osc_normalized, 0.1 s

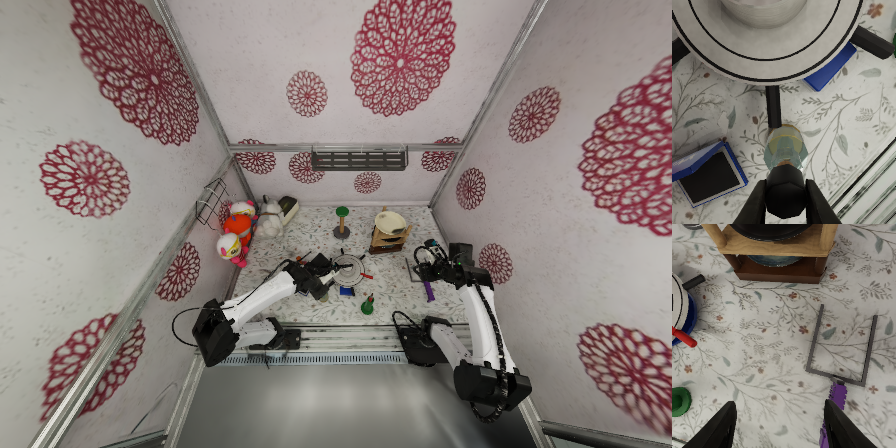R 217 -295 192, 53 22 -82, 24 -96 -10, 59. L 169 118 113, 18 -23 -96, -79 -61 0, 27. Camera -129 58 897, 64 0 -77, -1 -100 -1

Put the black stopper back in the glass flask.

[0.036, -0.052, 0.007, -0.023, 0.041, -0.101, -0.29, 0.000, 0.000, 0.000, 0.000, 0.000, 0.000, 0.73]
